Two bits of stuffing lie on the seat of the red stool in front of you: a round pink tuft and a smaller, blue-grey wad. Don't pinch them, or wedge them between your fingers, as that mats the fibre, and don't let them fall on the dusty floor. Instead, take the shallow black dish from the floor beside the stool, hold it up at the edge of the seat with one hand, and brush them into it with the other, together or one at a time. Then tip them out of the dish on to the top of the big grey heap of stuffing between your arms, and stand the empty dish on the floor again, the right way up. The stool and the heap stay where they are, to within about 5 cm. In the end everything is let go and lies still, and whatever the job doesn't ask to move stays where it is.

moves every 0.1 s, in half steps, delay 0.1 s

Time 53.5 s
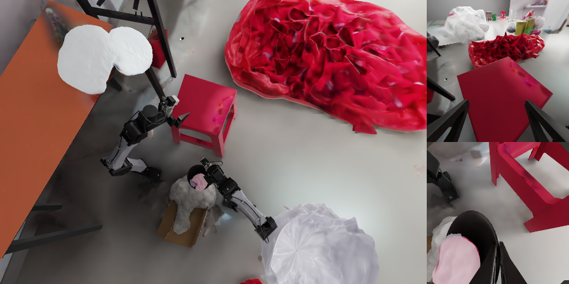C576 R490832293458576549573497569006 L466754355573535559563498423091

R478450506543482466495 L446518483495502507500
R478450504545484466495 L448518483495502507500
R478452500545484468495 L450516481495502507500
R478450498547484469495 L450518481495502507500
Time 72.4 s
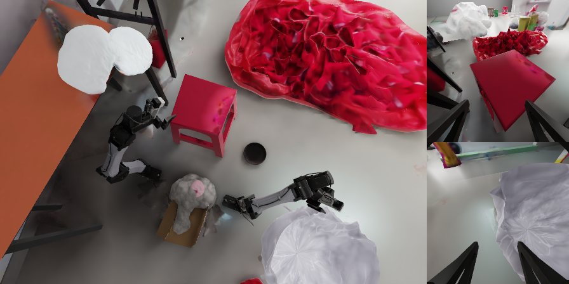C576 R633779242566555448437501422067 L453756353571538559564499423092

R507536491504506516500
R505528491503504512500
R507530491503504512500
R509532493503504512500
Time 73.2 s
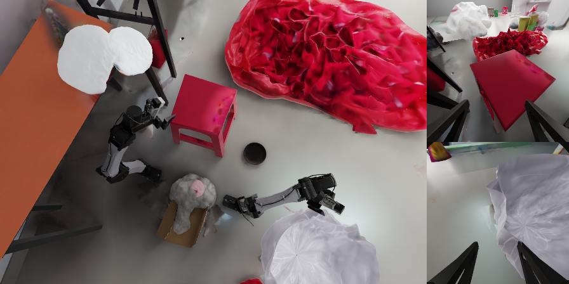C576 R634784238561558446434499425067 L453756353571538559564499423092

R518530498503498508500
R520528498503498506500
R520530498503496506500
R520526498503496506500
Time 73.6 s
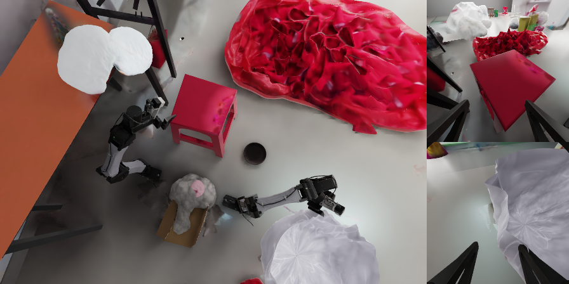C576 R635787237560559445433499426067 L453756353571538559564499423092

R518522498502496504500
R514514499
R510512501502496504500
R506508503504496504500
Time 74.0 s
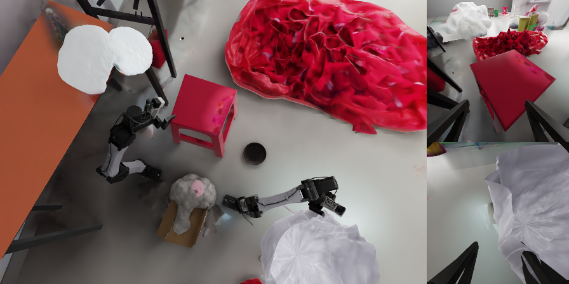C576 R637789237559559445433498426067 L453756353571538559564499423092

R504506504504496502500
R504506504504496502500
R504506504
R502504502
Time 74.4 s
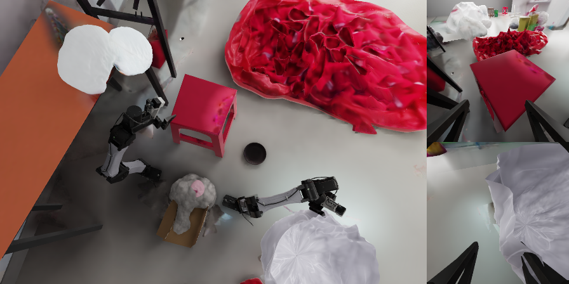C576 R637789237560559446433499425067 L453756353571538559564499423092

R502504502
hold
hold
hold
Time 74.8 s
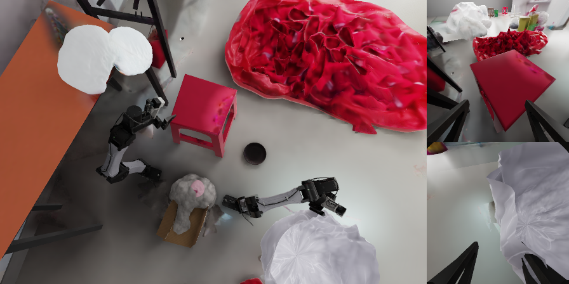C576 R637789237560560447434499425067 L453756353571538559564499423092

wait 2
R496496502
R495492507
R491486509
R491486509
R489482509
R487484513
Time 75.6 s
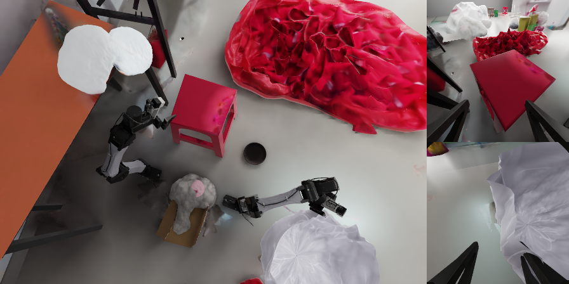C576 R637787237561559448435501424067 L453756353571538559564499423092

R485486515
R485490515497500506500
R487494513495502507500
R487494513495502507500
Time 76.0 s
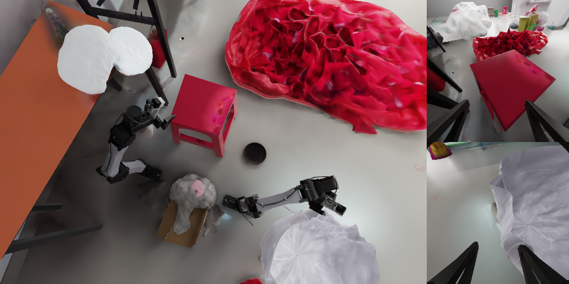C576 R636784239562559449436502424067 L453756353571538559564499423092

R489498509495502507500
R492494505492502505500
R494490501492498505500
R496486502492496503500
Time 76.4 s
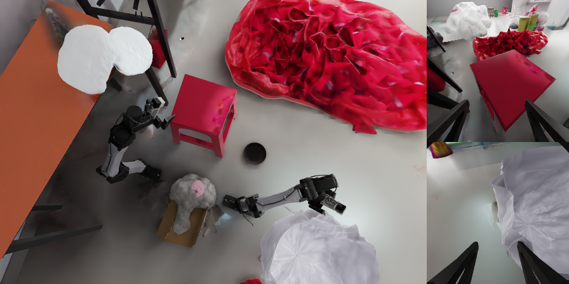C576 R635783240563559450436503423067 L453756353571538559564499423092

R496484502490494503500
R496480502490492501500
R496478502492492501500
R500474498494492499526
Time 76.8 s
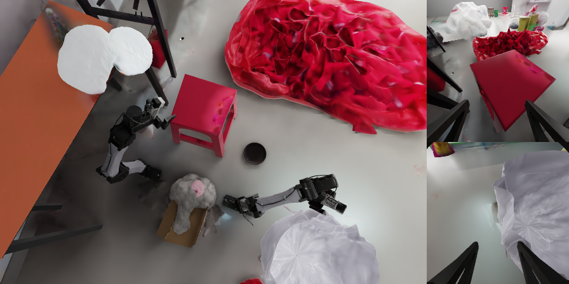C576 R635782240563559450439499421072 L453756353571538559564499423092

R501472494496492496526
R503472494498492496514
R503470490499492494500
R503466488501492494500
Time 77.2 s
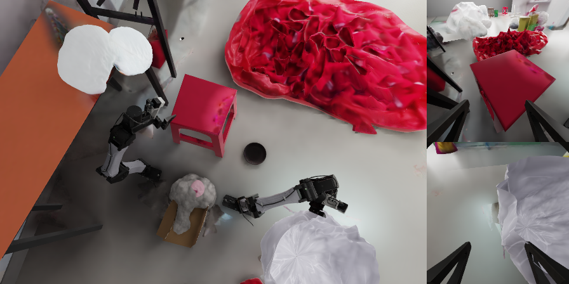C576 R636781239564559452442496418092 L453756353571538559564499423092

R505468485501494494500
R502468484503496494500
R504474484503496494500
R505480485
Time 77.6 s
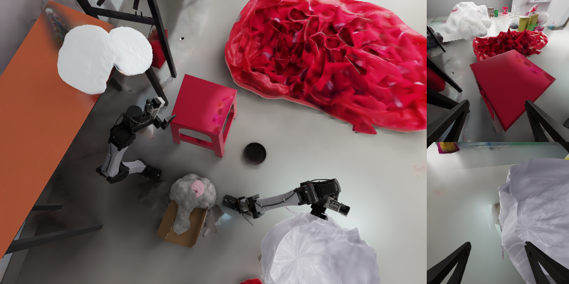C576 R636780237565560453443497418092 L453756353571538559564499423092

R507482485504498496500
R505482485
R503480490
R505484489502498498500
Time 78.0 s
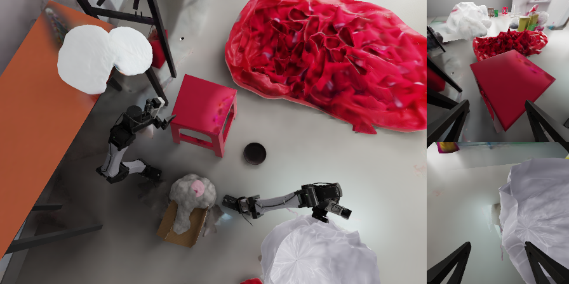C576 R637779234565560454444497417092 L453756353571538559564499423092

R507484489
R507488485504498500500
R508494483
R511498485502498504500
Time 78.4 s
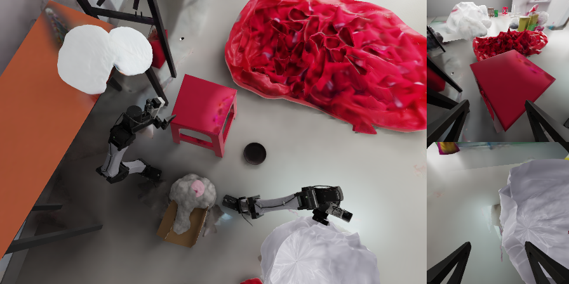C576 R637777231566560455444499417092 L453756353571538559564499423092

R513502487
R511504493
R509508493503498506500
R511512491505498508500
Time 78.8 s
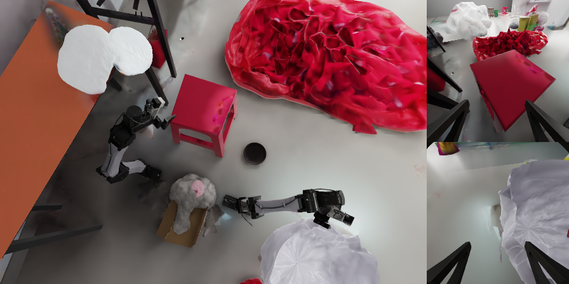C576 R638777229566561455444499417092 L453756353571538559564499423092

R511514487505500508500
R511516487505498510500
R509520489505498512500
R509522493505498512500
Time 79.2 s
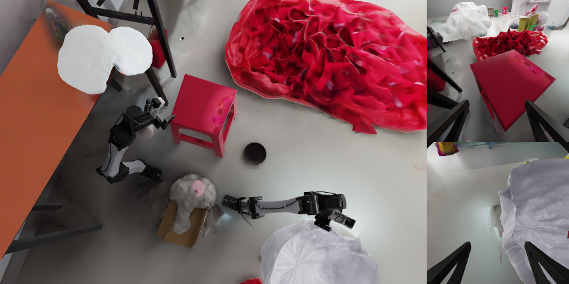C576 R639776226565561456443501418092 L453756353571538559564499423092

R508528497506498516500
R504534502506496518500
R504540500508498521500
R502546500508498523500
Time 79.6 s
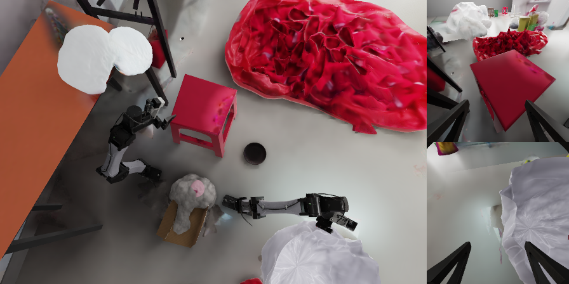C576 R640777225565563457444502417092 L453756353571538559564499423092

R502546502508498523500
R500500500500500500500
R500500500
hold
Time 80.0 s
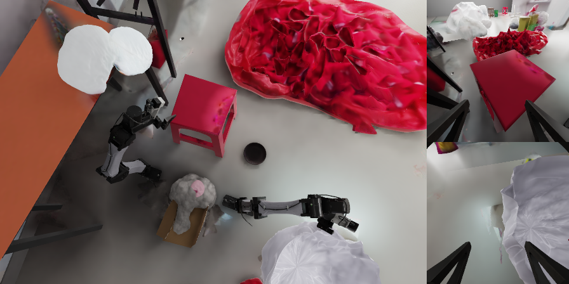C576 R641777225565563458444502417092 L453756353571538559564499423092

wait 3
R498488502496498498500
R496476504493494493500
R496452504487488487500
R499430506482482480500
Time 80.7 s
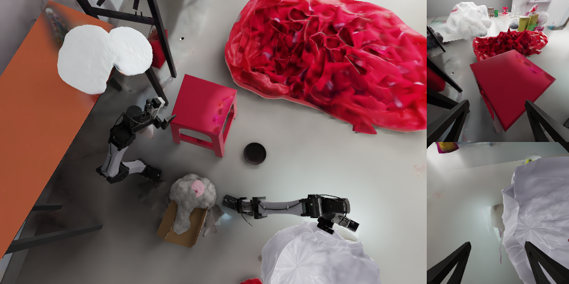C576 R640776225566562458446500416092 L453756353571538559564499423092

R498414496481474474500
R497412486485468469500
R493432473490464475500
R495452470494464482500
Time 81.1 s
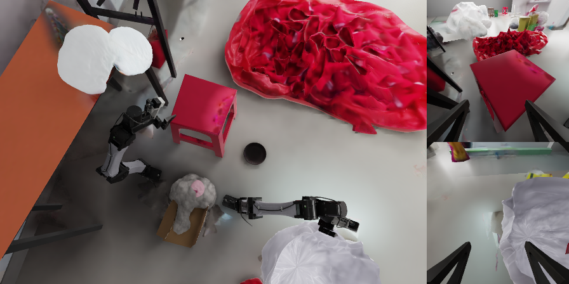C576 R637767219576553461455499411092 L453756353571538559564499423092

R502466482497462486500
R508476495497464490500
R508482503499466492500
R507478507499470490500
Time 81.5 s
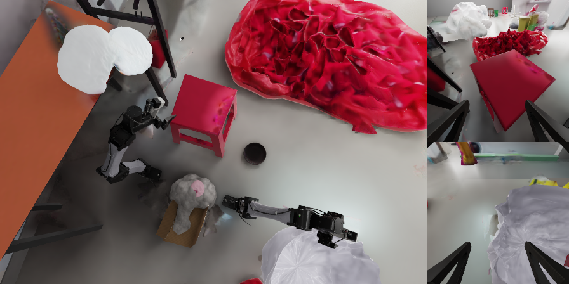C576 R636767214579552469464499407092 L453756353571538559564499423092

R505476506499474488500
R501476506499476488500
R500474504499478488500
R500472504499478488500
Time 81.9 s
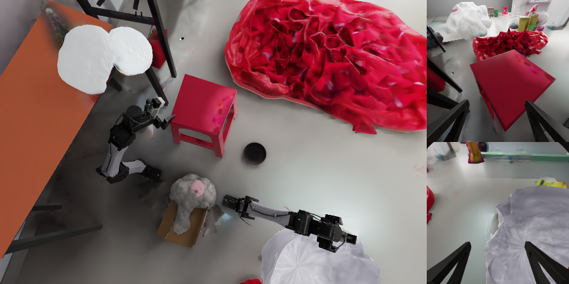C576 R636767212582553476472500404092 L453756353571538559564499423092

R503472508499482488500
R505472514499486488500
R506472516499488488500
R505474514499490490500
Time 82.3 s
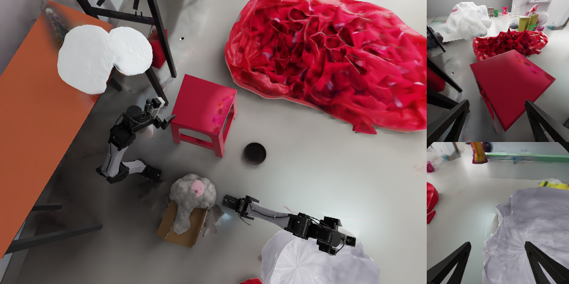C576 R635767211583552479475500403092 L453756353571538559564499423092

R505474512499492490500
R503474510499494490500
R503474508499494490500
R503476506497496490500
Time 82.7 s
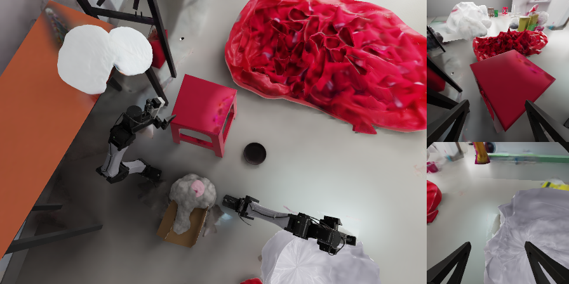C576 R636766213584551481478501403092 L453756353571538559564499423092

R500478504497498492500
R498484502
R496490500
R498496500
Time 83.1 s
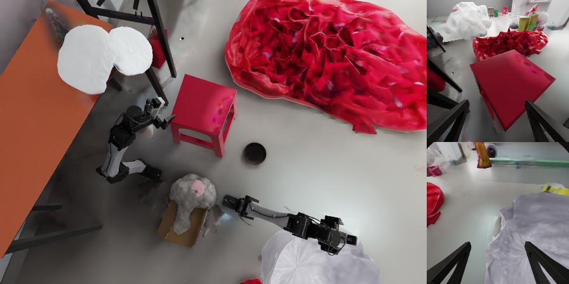C576 R636764213586548482479501402092 L453756353571538559564499423092

hold
hold
R500506500
R500506500
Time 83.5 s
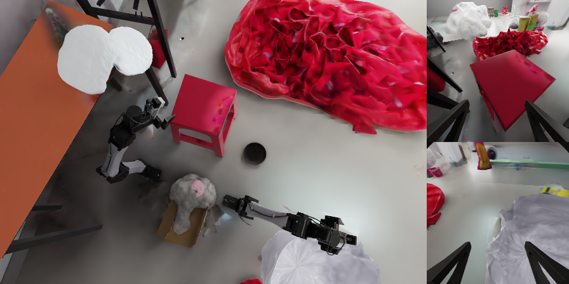C576 R636763213586548482479501402092 L453756353571538559564499423092

R502506500
R502506500
R500506500
R500506500
R500506500
R500506500
R500506500
R500506498
R500506498
R500512498503500506500
R500518500503500508500
R500524500503500512500
R500530500504500516500
R500534498504500518500
R502536498504500518500
R504540498504500520500
R504542498504500520500
